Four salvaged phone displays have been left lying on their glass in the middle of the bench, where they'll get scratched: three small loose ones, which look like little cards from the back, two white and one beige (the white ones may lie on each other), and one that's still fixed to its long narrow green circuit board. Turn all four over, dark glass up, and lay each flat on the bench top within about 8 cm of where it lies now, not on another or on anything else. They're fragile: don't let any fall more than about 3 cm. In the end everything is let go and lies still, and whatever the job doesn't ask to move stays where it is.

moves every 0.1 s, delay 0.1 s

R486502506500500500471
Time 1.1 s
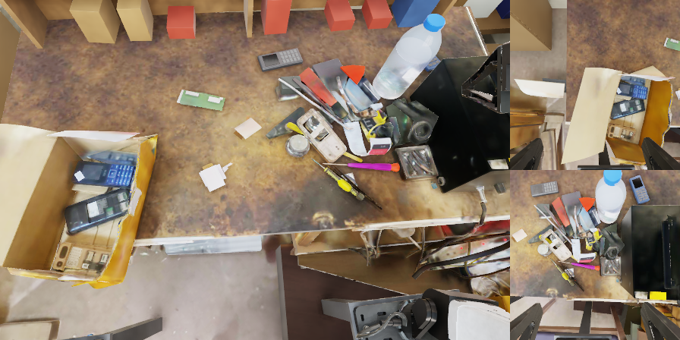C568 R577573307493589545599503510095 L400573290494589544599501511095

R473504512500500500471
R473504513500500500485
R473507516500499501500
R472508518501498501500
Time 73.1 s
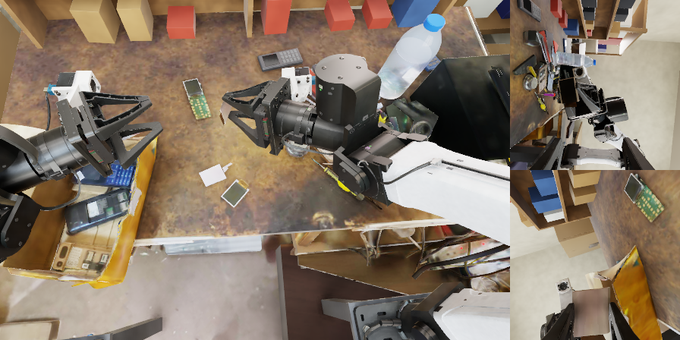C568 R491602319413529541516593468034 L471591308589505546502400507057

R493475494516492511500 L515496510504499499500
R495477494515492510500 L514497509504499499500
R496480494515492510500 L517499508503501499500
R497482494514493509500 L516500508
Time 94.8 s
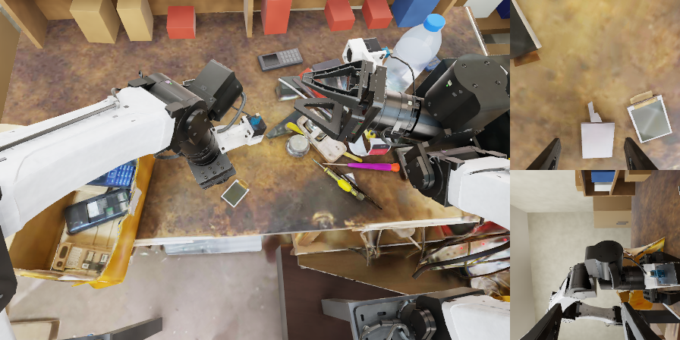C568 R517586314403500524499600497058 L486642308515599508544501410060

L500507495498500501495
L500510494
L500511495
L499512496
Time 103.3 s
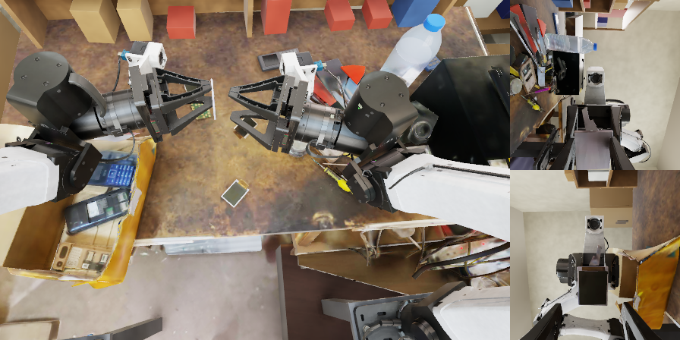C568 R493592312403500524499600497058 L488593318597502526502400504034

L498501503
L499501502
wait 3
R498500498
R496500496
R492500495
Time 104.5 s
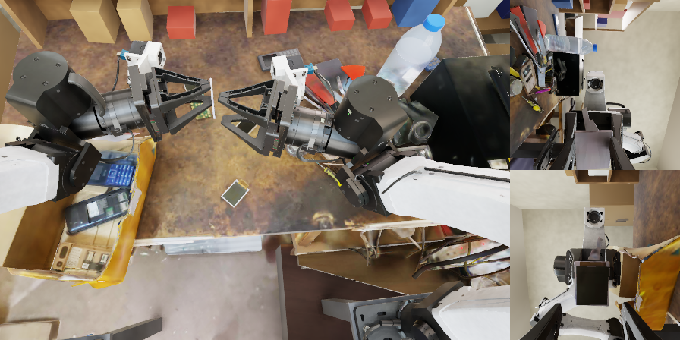C568 R489593310403500523500600498058 L487593319596502526501400504034

R492501501
R495501501
R496500501
R496500501
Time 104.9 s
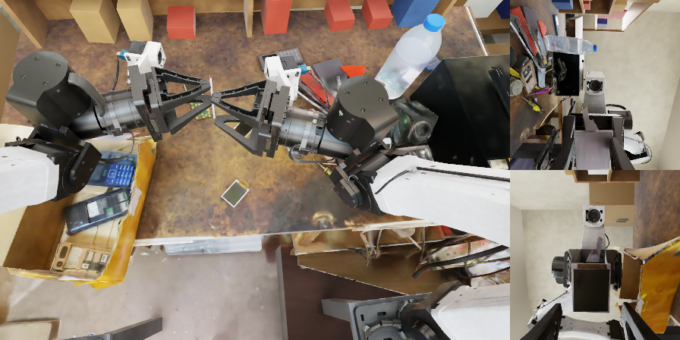C568 R487593310403500523500600498058 L487593319596502527501400504034

R497500500
R498501501
hold
hold
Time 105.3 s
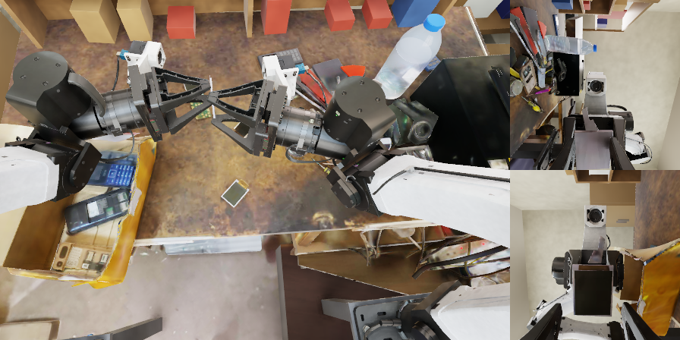C568 R486592310403500524499600498058 L487593319596502527501400504034

hold
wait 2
R500502500500500499473
R500502500500500499473
R500502500499500499486
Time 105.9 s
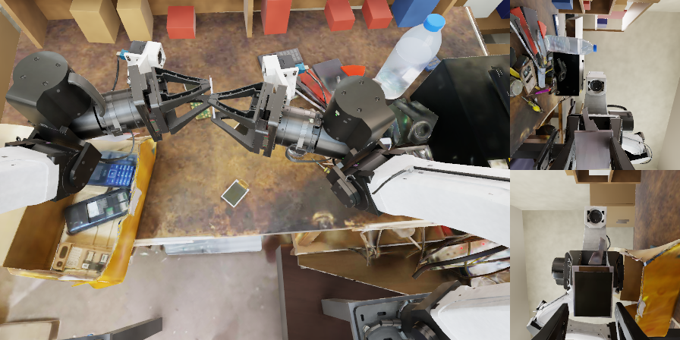C568 R486592311403500524500600498040 L487593319596502527501400504034

hold
hold
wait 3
L500501500500500500524
L500501500500500500524
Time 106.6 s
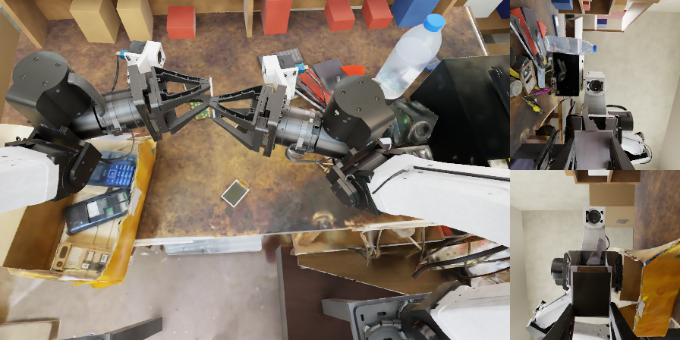C568 R486593311403500524500600498034 L487593319596502527501400504039

L500500499500501500514
hold
hold
R501498499
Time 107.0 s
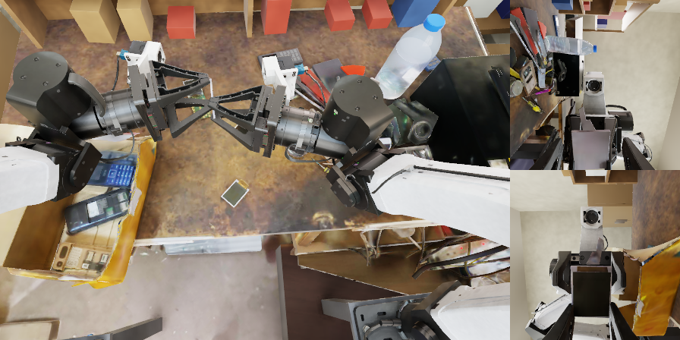C568 R486593311403501524501600497034 L487593319596502527501400504057

R503499499502500499500 L497500499
R505500499502501497500 L493500499
R507502499505502492500 L483499497
R508501499507504487500 L473498494
R508502499509504484500 L464495487
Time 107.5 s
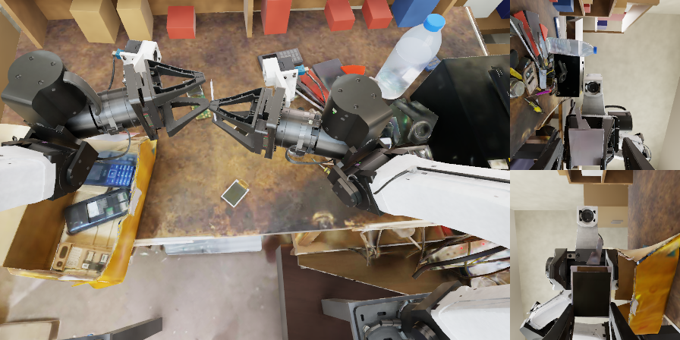C568 R486595310403506525506600499034 L484594320596503528501400504057

R507504500509504483500 L461487481
R505510499507503482500 L462480477503503500500
R504516496506502480500 L463478475503504500500
R504517496507501479500 L464483473502504500500
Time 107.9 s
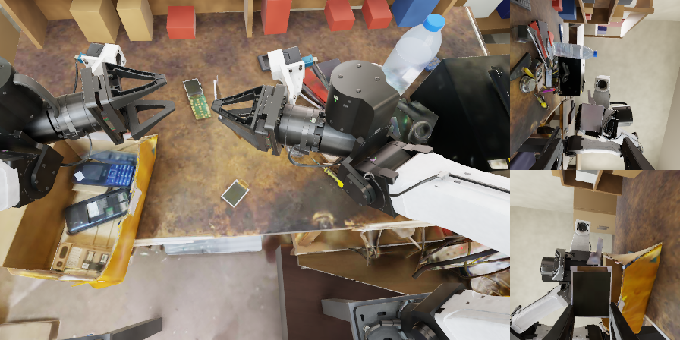C568 R488595310406518529521598507034 L471592318595502531501400505057

R504513496507500482500 L472489475500504500500
R504514496508499480500 L477492477500505500500
R503516495508498478500 L481491478499505500500
R502518494509497476500 L487493482499504500500
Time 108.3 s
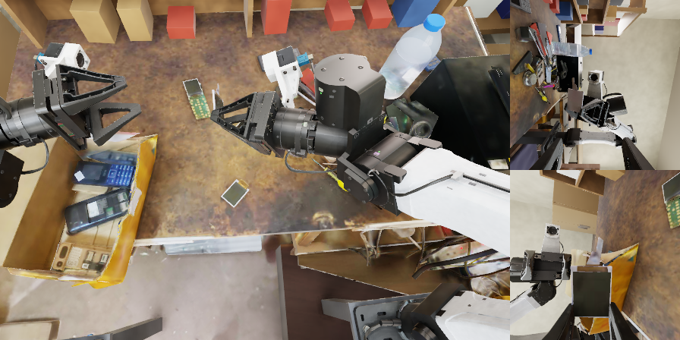C568 R488599310411534530539591513034 L460589313595501530501400503057

R503519493510496475500 L494495485499504500500
R504523493510494474500 L500497489499504500500
R504527494509493473500 L501499491498503500500
R504530495508492473500 L501499493
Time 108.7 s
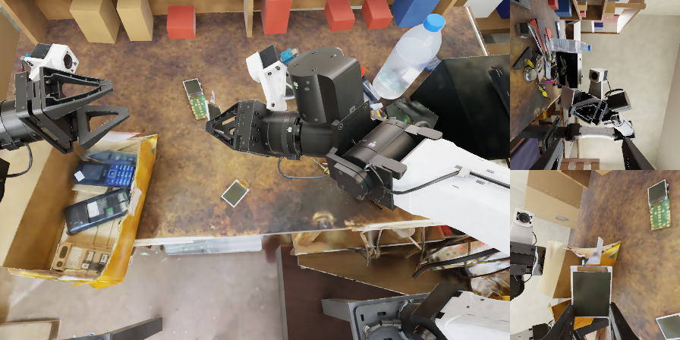C568 R487603308419550530557578525034 L458587311596501528501400502057

R504535494507492473500 L500498493
R505538493507491473500 L500498493
R504537493507490473500 L500497493
R504535495507489474500 L500497494
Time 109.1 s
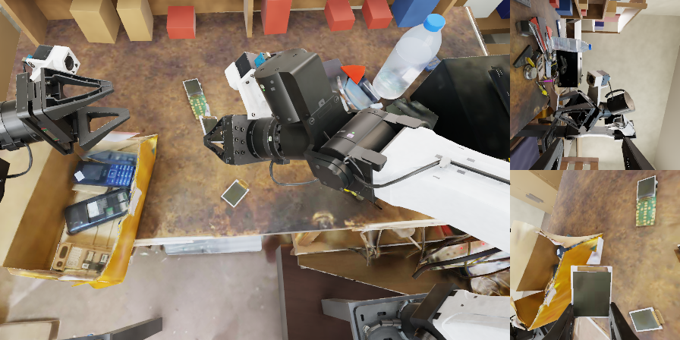C568 R486611306430566528571559537034 L458588311596502528501400503057

R504534496506488474500 L500497494
R505535496506487475500 L500497494
R505535496505487475500 L500497494
R506537495504486475500 L500497494
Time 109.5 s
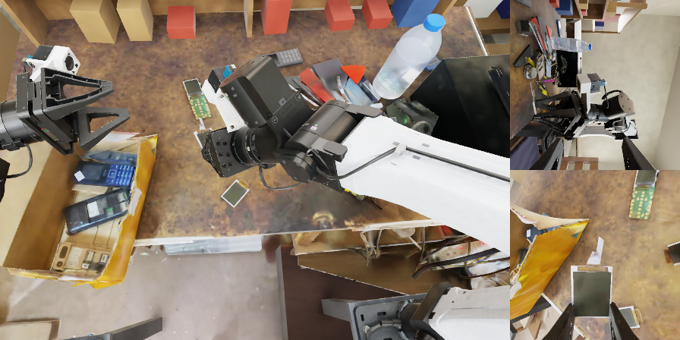C568 R485619305444579525577538551034 L458588310596502528501400504057

R506536495504485475500 L500497494
R508537495504485476500 L500498496
R509536495503485477500 L500500498
R509528496502489482500
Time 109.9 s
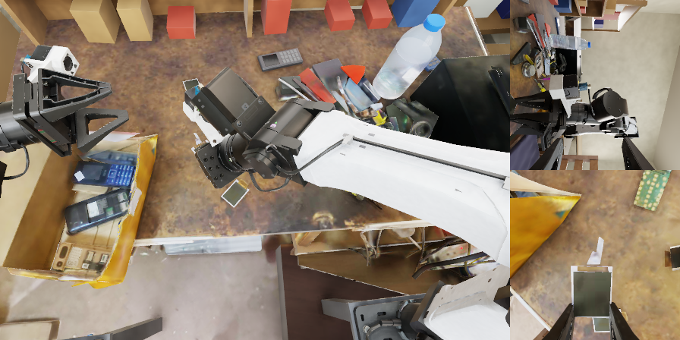C568 R485629304459589522574518564034 L458587309596502527501400503057

R508524497501490485500
R508521497501491486500
R506521498500492487500
R506521497500493488500
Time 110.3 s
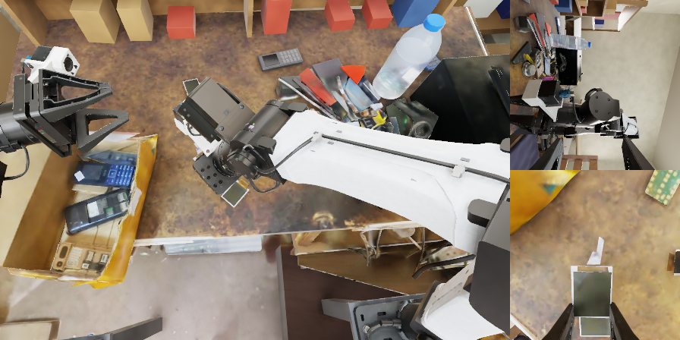C568 R486635304469593521568507573034 L458587309596502527501400504057

R507517496499495491500
R508515496498497493500
R506514497498499495500
R505516497498500495500
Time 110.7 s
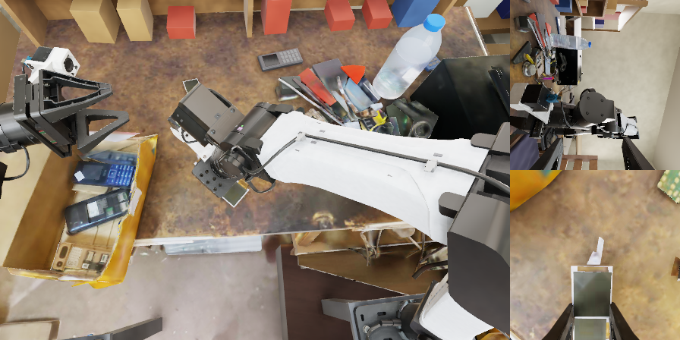C568 R486638304474594520564502577034 L458587309596502527501400504057

R505516497498500496500
R504515497498500497500
R504514497498501497500
R504513497498501498500
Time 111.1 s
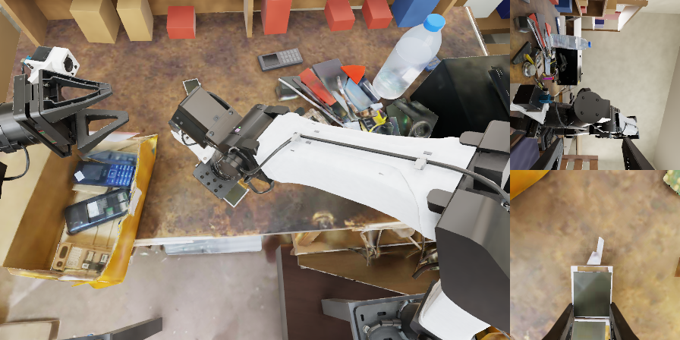C568 R486640304475595520564501577034 L458587309596502527501400504057

R504513497498501497500
R504512496498501498500
R505512496498501497500
R505511496498501497500
R505511496498501497500
R505511496498501497500
R505511496498501497500
R505511496498501497500
R505511496497501498500
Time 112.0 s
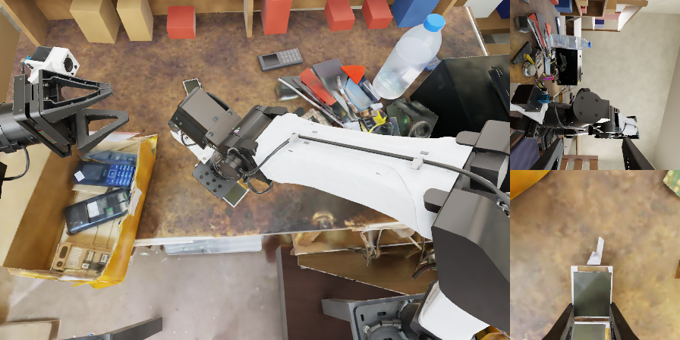C568 R486640304476595520564500577034 L458587309596502527501400504057

R505511496497501498500
R505511496497501498500
R505509496498501498500
R505509496498501498500
R505509496498501498500
R505509496498501498500
R505509496498501498500
R504508497
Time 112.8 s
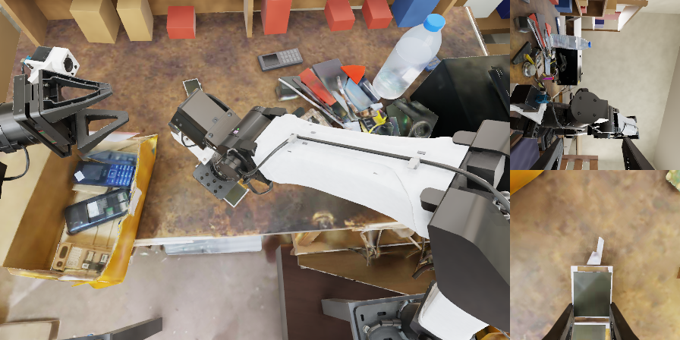C568 R487641304476595520564500577034 L458587309596502527501400504057

R503506498
R501503499
hold
hold
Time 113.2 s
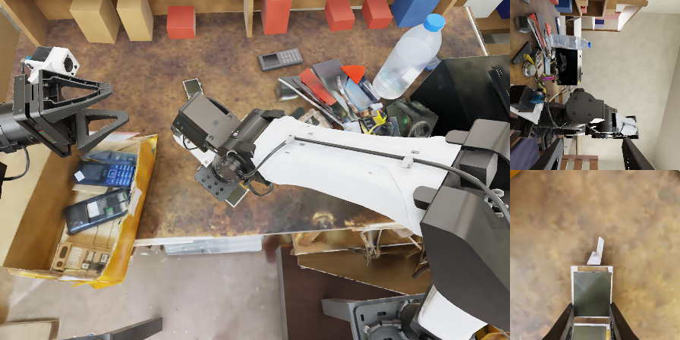C568 R487643303477596519564500577034 L458587309596502527501400504057

R501503499
R501505499
R501506499
R500506500
R500507500
R499508500
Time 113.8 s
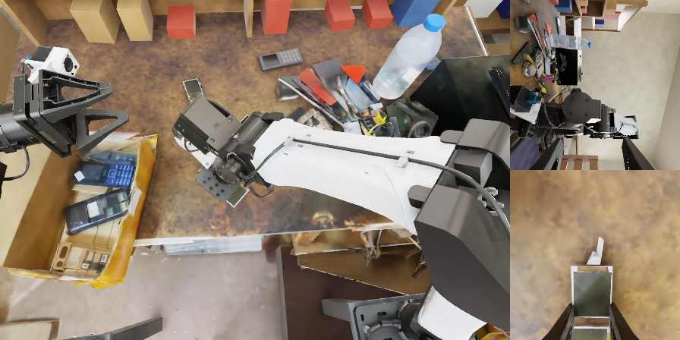C568 R488644303478596519564500577034 L458587309596502527501400504057

R500509500
R499509500
R499509500
R500500500
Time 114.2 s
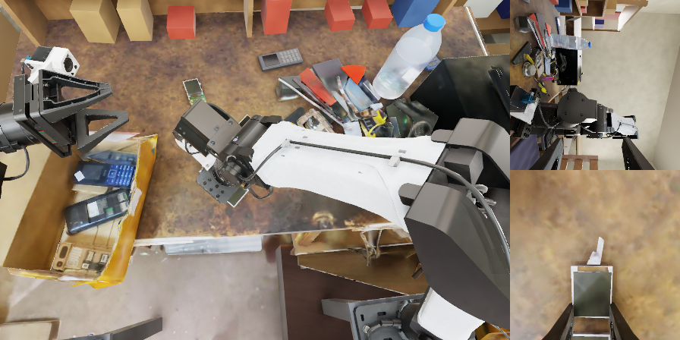C568 R487646303477596519564500577034 L458587309596502527501400504057

R500500500500500500500
hold
hold
R501500499500500500517
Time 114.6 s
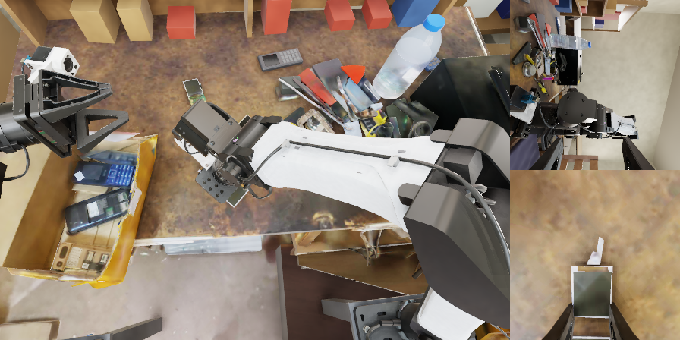C568 R487646303477595519564500577034 L458587309596502527501400504057

R501500499500500500517
R501501499499500500510
hold
R501501498
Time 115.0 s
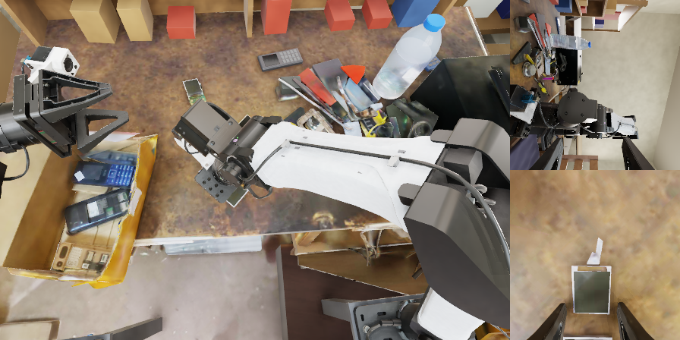C568 R487646304477595520564499577050 L458587309596502527501400504057

R501501498
R501500498
hold
R501495499
R501491499
R504477497
R506463495
R511444491
R513427489
R517420486502500503500
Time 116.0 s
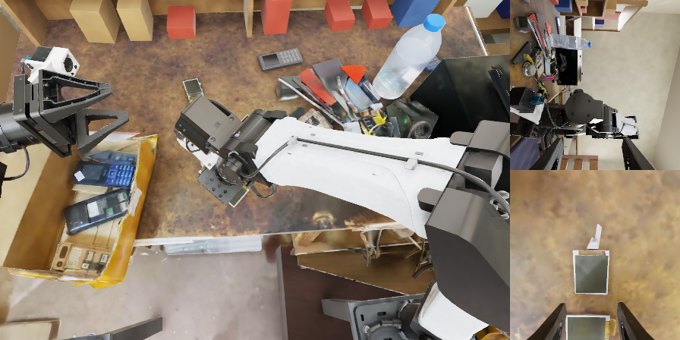C568 R490640302480596518564499577050 L458587309596502527501400504057

R522423483502500502500
R519448485
R513471489
R507486494
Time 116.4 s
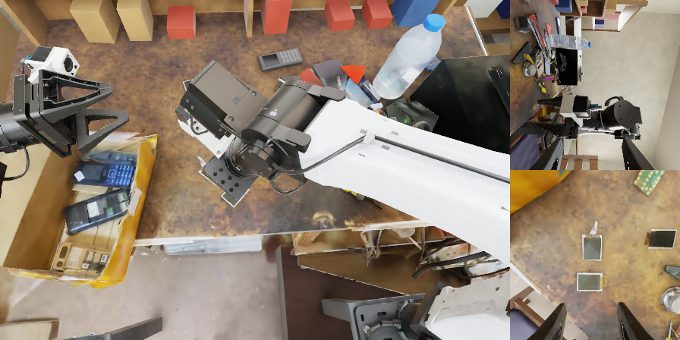C568 R494621298477595520564499577050 L458587309596502527501400504057

R504490497
R501489498
R500488500
R499488500
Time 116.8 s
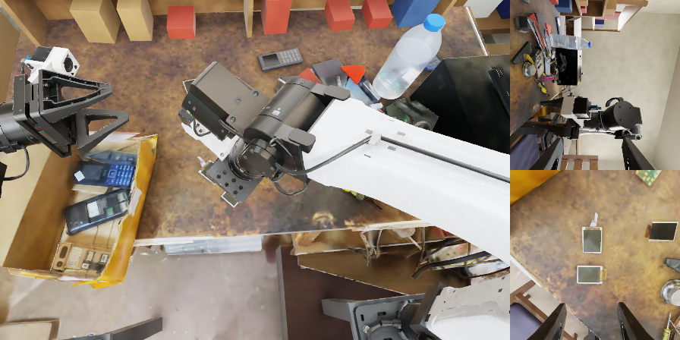C568 R496621297479596518563499577050 L458587309596502527501400504057

R499488500
R499488500
R499488500
R498488500
R499488500
R499488500
R499488501
R499488501
R499488501
R499488501
R499488500
R498488501
R498489501
R499490500
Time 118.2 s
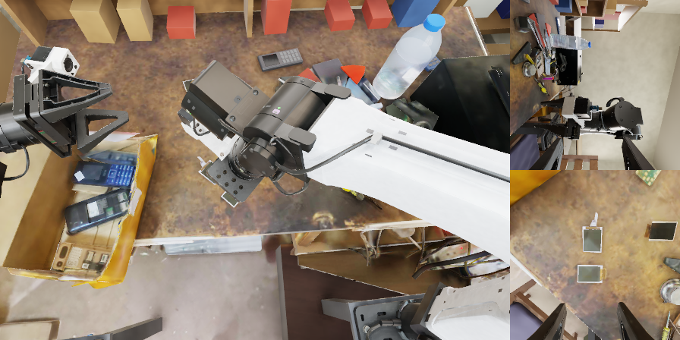C568 R496620297479596518563499577050 L458587309596502527501400504057

R499491500
R499491500
R499491500
R499491500
R499491500
R499491500
R499491501
R499493501
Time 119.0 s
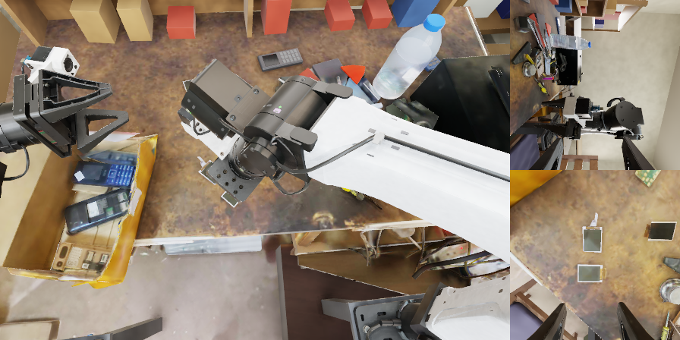C568 R496620297479596518563499577050 L458587309596502527501400504057

R499496501
hold
hold
hold
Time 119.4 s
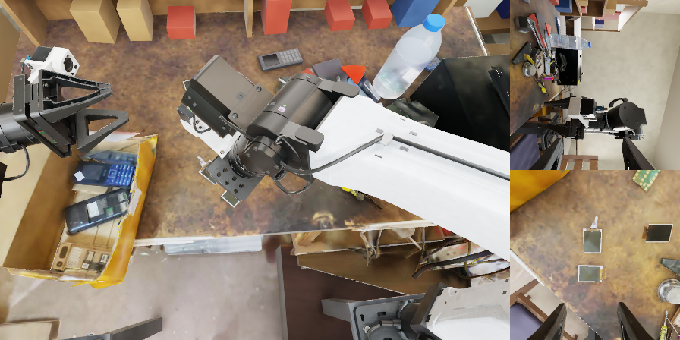C568 R495618297478596519563499577050 L458587309596502527501400504057

hold
hold
hold
hold
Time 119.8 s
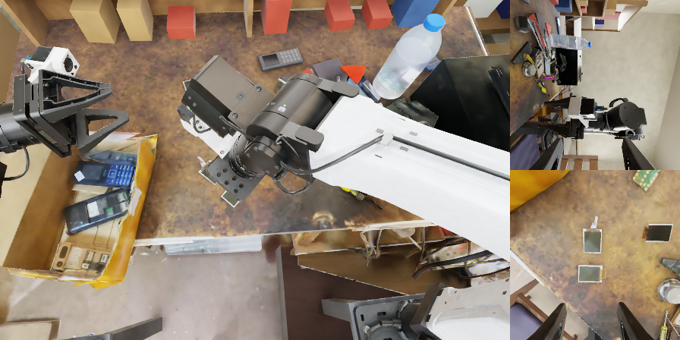C568 R495618297478596519563499577050 L458587309596502527501400504057

done
